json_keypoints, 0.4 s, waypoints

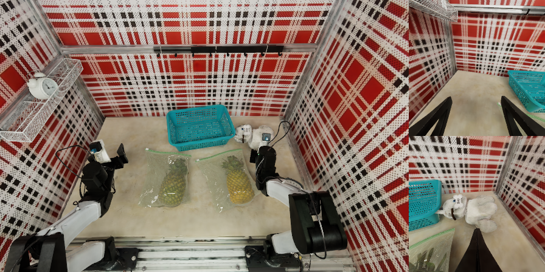R 414 -320 156, 92 -22 -31, -21 -97 7, 0. L 367 335 218, 99 15 -7, 16 -98 8, 87. Camera -110 -48 869, 64 -1 -77, -1 -100 0
{"right": {"points": [302.7, -293.3, 193.7, 415.6, -310.3, 155.6, 411.4, -329.8, 156.9]}, "left": {"points": [248.5, 316.9, 226.8, 375.2, 282.7, 222.6, 358.5, 387.6, 214.2]}}

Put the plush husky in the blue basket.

{"right": {"points": [412.9, -262.0, 222.7, 487.4, -287.0, 131.4, 482.0, -306.0, 134.4]}, "left": {"points": [250.3, 350.4, 399.7, 376.5, 320.2, 380.7, 356.5, 423.8, 376.5]}}
